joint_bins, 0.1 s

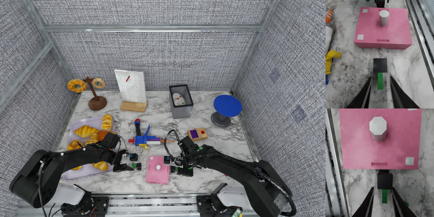R joints 37 72 31 -33 -16 -44, 153 -130 33, 3 37 -93, 99 -11 -1, 36. L joints -25 83 29 -19 38 63, 175 109 30, -5 -65 -75, -100 7 0, 36. Camera -128 -44 878, 63 -1 -78, -1 -100 0

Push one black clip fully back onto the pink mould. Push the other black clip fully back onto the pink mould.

128 128 128 128 128 128 98 128 128 128 128 128 128 98
